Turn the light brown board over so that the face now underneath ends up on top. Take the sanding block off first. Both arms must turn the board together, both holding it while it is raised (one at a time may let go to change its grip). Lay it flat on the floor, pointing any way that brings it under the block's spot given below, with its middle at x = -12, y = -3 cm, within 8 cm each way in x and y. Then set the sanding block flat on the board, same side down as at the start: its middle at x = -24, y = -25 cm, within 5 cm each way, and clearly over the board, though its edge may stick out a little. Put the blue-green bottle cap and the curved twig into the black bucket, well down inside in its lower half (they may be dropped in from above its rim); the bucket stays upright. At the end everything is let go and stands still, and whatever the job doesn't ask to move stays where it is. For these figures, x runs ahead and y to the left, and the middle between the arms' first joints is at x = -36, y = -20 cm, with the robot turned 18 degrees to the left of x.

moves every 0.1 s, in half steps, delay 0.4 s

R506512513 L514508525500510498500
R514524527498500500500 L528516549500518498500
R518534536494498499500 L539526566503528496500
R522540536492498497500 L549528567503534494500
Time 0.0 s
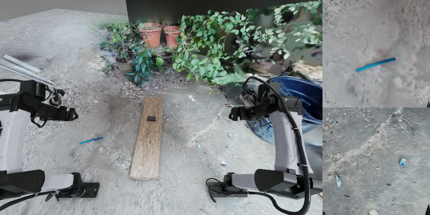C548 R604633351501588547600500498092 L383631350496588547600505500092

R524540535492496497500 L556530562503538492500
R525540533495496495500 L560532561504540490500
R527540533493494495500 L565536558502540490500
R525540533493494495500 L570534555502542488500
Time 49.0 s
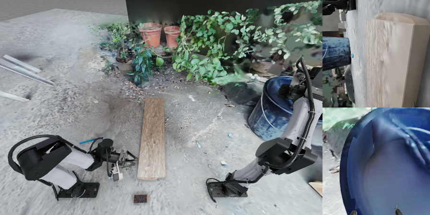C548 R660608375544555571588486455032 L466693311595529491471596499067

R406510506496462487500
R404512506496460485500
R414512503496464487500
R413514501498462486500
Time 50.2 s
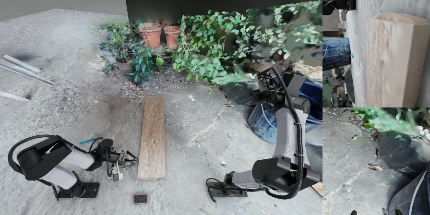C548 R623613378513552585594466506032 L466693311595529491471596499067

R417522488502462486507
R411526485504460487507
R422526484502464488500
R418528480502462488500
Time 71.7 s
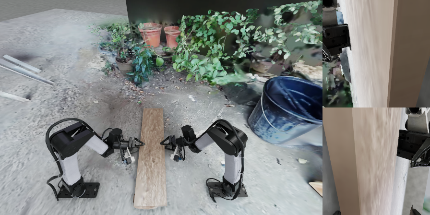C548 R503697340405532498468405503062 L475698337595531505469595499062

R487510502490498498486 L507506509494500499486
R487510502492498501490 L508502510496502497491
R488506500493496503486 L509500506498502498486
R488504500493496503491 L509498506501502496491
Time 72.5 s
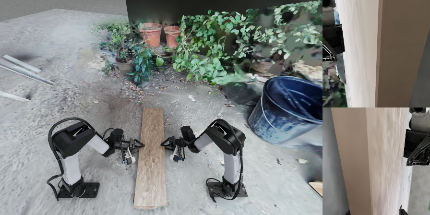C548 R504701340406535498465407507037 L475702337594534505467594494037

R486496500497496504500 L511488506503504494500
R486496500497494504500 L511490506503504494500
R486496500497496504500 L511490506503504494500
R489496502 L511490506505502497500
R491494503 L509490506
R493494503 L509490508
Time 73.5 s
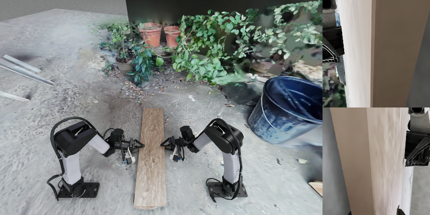C548 R503701340406534496466407509036 L475702337595532503468595494036

R496494501 L505490509
R496494499 L505490507
R496494499 L503492505
R494494497 L504492501
R497494495 L502492500
R497494495 L502494498
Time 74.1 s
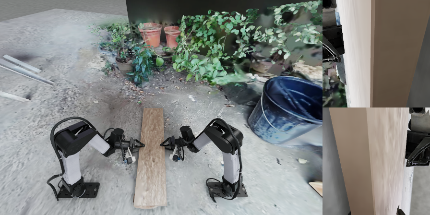C548 R503701341406534497465407509036 L475701338594532504468595495036

R497494495 L502494498
R497494495 L502494498
R497494495 L502494498
R497496495 L502494498
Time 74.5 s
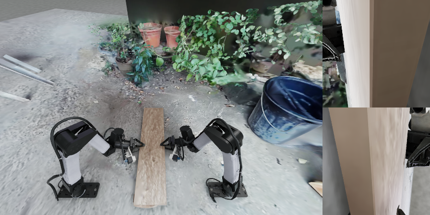C548 R503701341406534497466407509036 L475701339594532505468595495036

R499496496 L503496496
R499498496 L501496496
R499498496 L501496496
R499498496 L501496496
R499498496 L501496496
R499498496 L500496498
R499498496 L500496498
R499498496 L500496498
L500496498
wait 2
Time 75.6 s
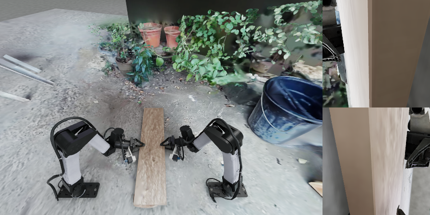C548 R502701341406534496466406509036 L475701339595532505468595496036

hold
hold
hold
hold
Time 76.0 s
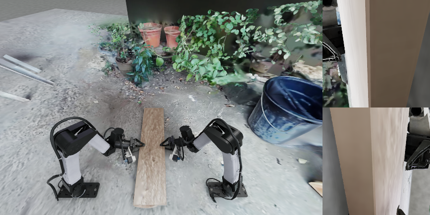C548 R502700340406533495466406508036 L476701338595532504468595496036

R504502503500500500473 L498504500498500500473
R504506503500500500473 L498508500498500500473
R504488503498502502480 L498492498494500497479
R504470503495502505481 L496476497491500492479
R504442503488502512481 L496446499486498485479
R503418505483504517490 L494424499481496480490
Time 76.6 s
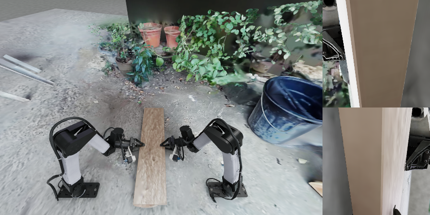C548 R502700340406533495467406508029 L476700339595531504469595497030

R501392504478504523490 L492402499474496475481
R501374504474504524490 L491390494470496473483
R502358502467504527490 L489382492464496472485
R501348504462504530490 L488380490458496471487
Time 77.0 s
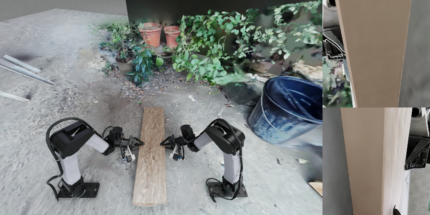C548 R502694341404528494471405513029 L476693340597525505475597493027

R501348508457506527482 L487382492454494472488
R500354514452508522484 L489378496450492473488
R498358522445508511486 L487376502444492482488
R495360530443508502488 L488370510441492490490
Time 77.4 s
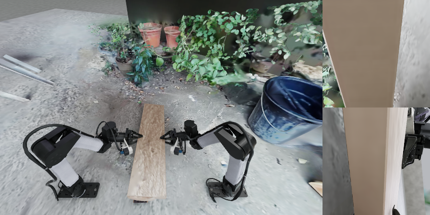C548 R501673341401512494487404525026 L475670341599508507493598481021

R496362536443508498488 L489366516443492492490
R496368538448508497488 L490372521447492491490
R497380540450508495490 L494382521447492491490
R499386540450510495490 L496386524447492491490
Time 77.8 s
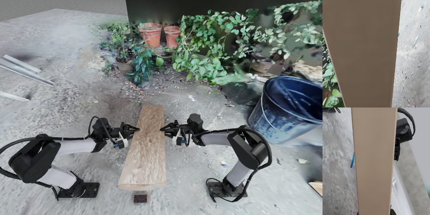C548 R499649341401502490493413549022 L473649340600500510504590457021

R497396540448510495490 L496394524446490493490
R497404540448508493490 L496402524446490493490
R495414540446508493490 L496412524446488493490
R495426542446508493490 L496424526444488492490
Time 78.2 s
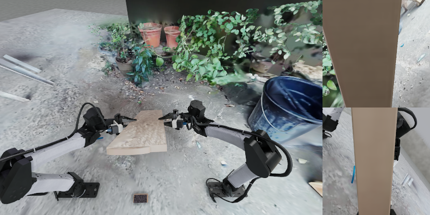C548 R498628343401502487489431571022 L471629341599500513509574433021

R494444546445506490490 L495438528443486492490
R492454549445504489490 L495448532443486492490
R492466549445504489490 L495460532443484492490
R492478549443504488490 L495470532441484492490
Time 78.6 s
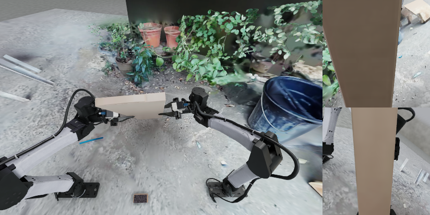C548 R497612344401502484485452587021 L470612341599500515513553416021

R492492549442504486490 L494482534441484492490
R492500549442504486490 L494490534439484491490
R490512549442504484490 L494502534439484491490
R490522549440502484490 L494512534439484491490
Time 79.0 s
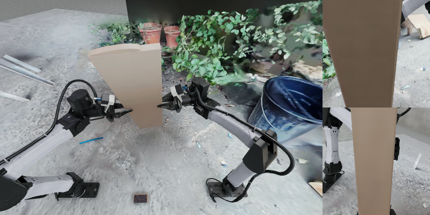C548 R496602347402501480480477595021 L469603343598500519518529406021

R490534547440502482490 L494524534437484491490
R490546547440500482490 L494536534437482491490
R488560545440498482490 L493552531437482489490
R489572543439498479490 L493564531437482489490
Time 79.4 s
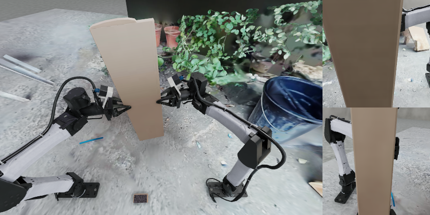C548 R494600349403501476476505597021 L468601344597500523523502403021

R491584541439498479490 L495576532437482487490
R491592539439498479490 L495584530437482487490
R494608537437496477490 L495600528435482487490
R494616535437496475490 L496608526433482486490
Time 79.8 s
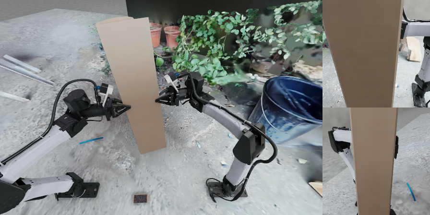C548 R493604352404501472474532591021 L467604345596501527527474407021

R497620532439496475490 L496612524435482487490
R497622530441496476490 L498614524437484487490
R500604526451498479490 L498596524449486491490
R502606525453498478490 L498598522449486491490
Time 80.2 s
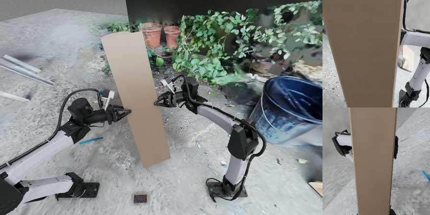C548 R491614355406501467473556578021 L466615347595501532528449419021

R502610525455498478490 L500604522451486490490
R504610525459500481490 L500604522455486492490
R504616525459502477490 L498610522452484496490
R504616523460504473490 L499612520450482497490
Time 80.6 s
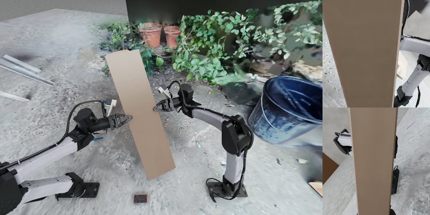C548 R490627357407501463476574563021 L465627347593502536527430434021

R504606521468506474490 L496604522455482500490
R504612525472506473490 L494610523457478503490
R501618531476510472490 L491616527456474507490
R497616538482514473490 L489616531460472509490
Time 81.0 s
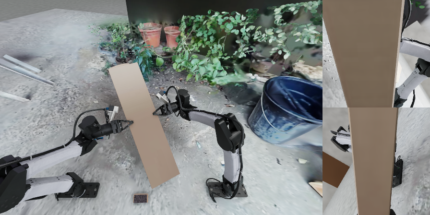C548 R489639358409503459482586547021 L465640347592504538524417450021

R497628542485516469490 L484626534459470511490
R497632542486516463490 L482632535459468513490
R497634542490516462490 L480636535457466515490
R497644540493516458505 L476646532456466519504
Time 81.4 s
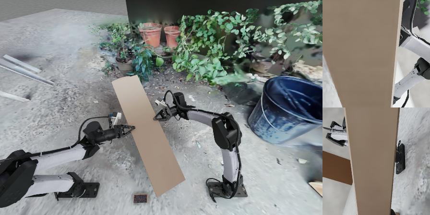C548 R490650356412505453489594532021 L466650345592509537523409466021

R496652538496516453500 L475656530456468521500
R496630536502518456500 L473638530462470522500
R499626530502514456490 L472636524464472522490
R501624527500512453504 L472634520464472522504
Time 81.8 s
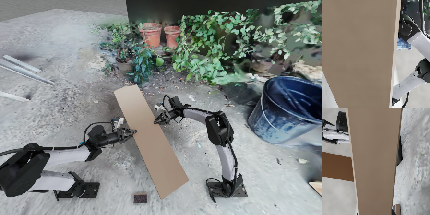C548 R490661358414506450494598521022 L467660346591513539522404480022

R501634527501510449500 L473646518461472524500
R502640523503508448500 L471652515459472525500
R504612515504506454490 L470624509468476523490
R506598511507506459490 L470612507474480522490
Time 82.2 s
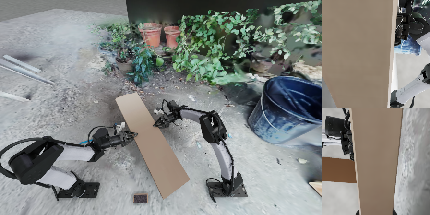C548 R489672360414511451503599515024 L467671348589520540525403493023

R506594511509506459490 L471608505476480520490
R507600509507506459490 L469614505476480522490
R507600509505504458490 L469614503474480522490
R507594505505504458490 L467608500474480522490
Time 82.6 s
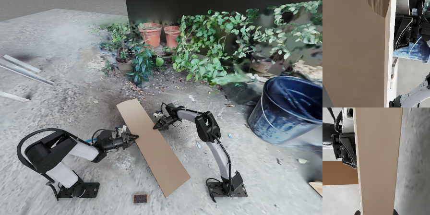C548 R489682361415516451512599512025 L467680349588526541527404503025

R505590505507504459490 L468606499476482522490
R506588503509504459490 L468604499476482522490
R506590503509504461490 L468604499478482523490
R506592501507504461490 L468604499478482523490
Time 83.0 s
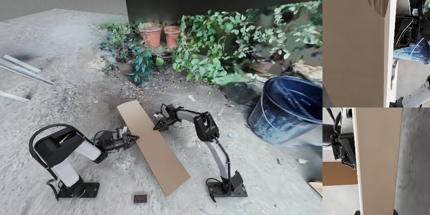C548 R489686362415517450513599511025 L467684349587527541527404505025

R506586501507504461490 L466600496478482523490
R506580501507504461514 L466594496478482523514
R506576501507504461510 L466588496478482523511
R510564500503504468506 L466576498480484519506
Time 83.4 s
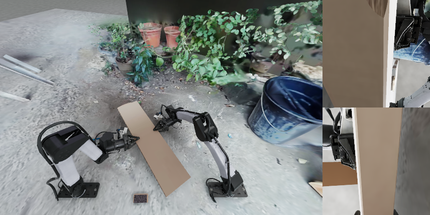C548 R489689362415517450513598511026 L467687350587527541527404506025

R517536507497506483500 L469556501487486514500
R519522509493506491500 L471550503490486512500
R519518507495504495500 L474544500490488510500
R515514505494502497500 L480530499493492507500
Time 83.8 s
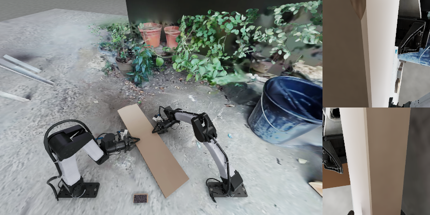C548 R487697361419533452528595517036 L466693349585533541531406511036

R513512504 L490516498497496504500
R511506506 L496506499
R508498510
R507496509
